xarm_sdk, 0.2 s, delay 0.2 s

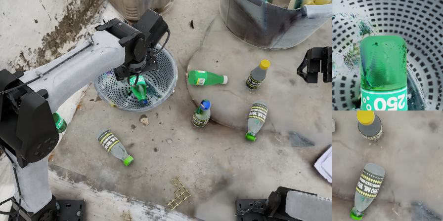R 275 -353 304, 44 0 -90, -1 -100 -1, 95. L 402 79 126, 39 10 -92, 30 -95 2, 76. Camera -19 -6 742, 41 -1 -91, -1 -100 1
right.set_servo_cartesian([274.9, -353.2, 303.8, -179.6, -25.9, -0.8])
right.set_gripper_position(850)
left.set_servo_cartesian([401.9, 78.7, 125.8, 178.7, -23.7, 18.2])
left.set_gripper_position(682)

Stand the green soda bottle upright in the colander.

left.set_servo_cartesian([404.3, 79.4, 126.3, 180.1, -24.6, 18.7])
left.set_gripper_position(683)
